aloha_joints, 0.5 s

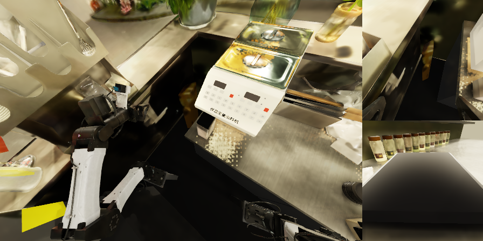R joints -88 70 5 53 -23 -4, 81 -619 132, 43 -88 -19, -90 -44 -1, 76. L joints 20 51 65 -47 17 11, 276 358 321, 85 0 -53, 0 -100 -1, 95. Camera 62 4 734, 39 28 -88, 31 -94 -16
[0.344, 0.894, 1.134, -0.824, 0.288, 0.193, 1.00, -1.530, 1.223, 0.082, 0.926, -0.402, -0.077, 0.80]

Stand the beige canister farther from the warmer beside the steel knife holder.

[0.234, 0.889, 1.187, -0.924, 0.302, 0.258, 1.00, -1.535, 1.079, 0.118, 0.791, -0.407, -0.065, 0.36]
